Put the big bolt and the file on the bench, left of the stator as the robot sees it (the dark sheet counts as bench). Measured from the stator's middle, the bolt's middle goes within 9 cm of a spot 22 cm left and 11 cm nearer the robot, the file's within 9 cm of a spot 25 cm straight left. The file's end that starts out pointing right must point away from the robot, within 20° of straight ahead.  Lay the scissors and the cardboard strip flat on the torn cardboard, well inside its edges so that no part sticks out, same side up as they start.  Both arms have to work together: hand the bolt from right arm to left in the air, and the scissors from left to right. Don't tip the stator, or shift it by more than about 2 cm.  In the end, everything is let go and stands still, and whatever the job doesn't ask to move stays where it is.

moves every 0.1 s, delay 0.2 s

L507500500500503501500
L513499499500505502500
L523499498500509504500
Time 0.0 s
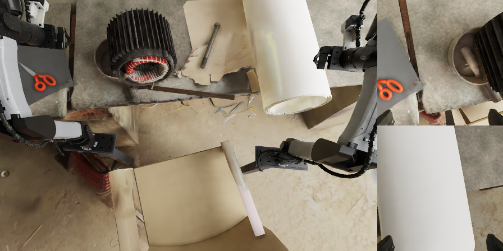C574 R612660350503587549600500493093 L390661368504587549600501491093

L528499497500511505500
L531498495500512505494
L530498494500512506494
L529497493501511506494
L528497493501511506500
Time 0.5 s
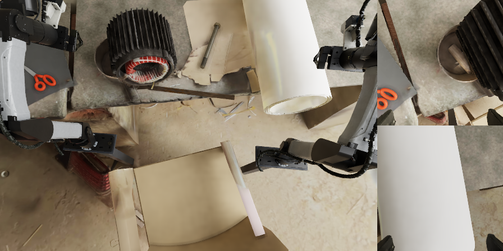C574 R612660350503587549600500493093 L401661368508588547597505475089

L528496493501511506500
L528496494501511506500
L528496495501511507500
L528496497501510507500
L528497498500510507493
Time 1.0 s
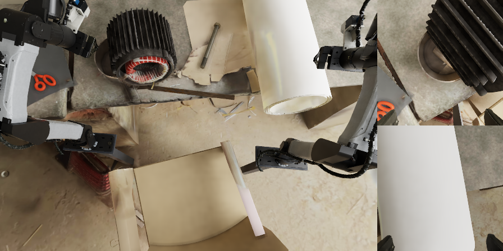C574 R612660350503587549600500493093 L415661366512588546589511456085

L528498497501510507493
L528498497501510507494
L528498497501511507500
L528497498502511507500
L529498499502511507500
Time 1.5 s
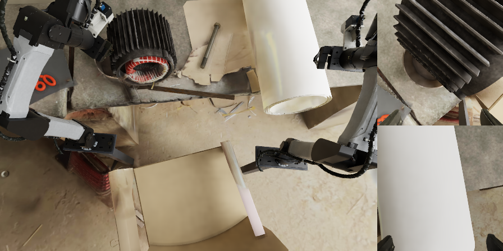C574 R612660350503587549600500493093 L429661364514588545578518441077

L529499498502512508500
L529499499502512508500
L529500499502513508493
L530501499503513508494
L530502499503514509495
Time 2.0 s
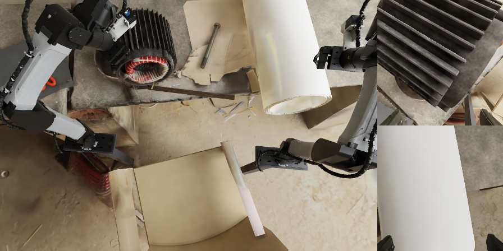C574 R612660350503587549600500493093 L444661363516588544566524428075

L531503499503514509500
L531503501502514509500
L531505501502514509500
L531506500502514509495
L531508498502514509495
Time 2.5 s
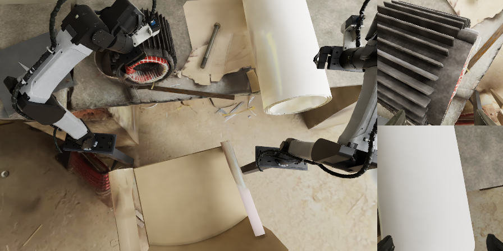C574 R612660350503587549600500493093 L458663362517589542549530418069

L531510498501514509495
L531511499501514509500
L530514499500514510500
L530516498500514510500
L529518497499514510495
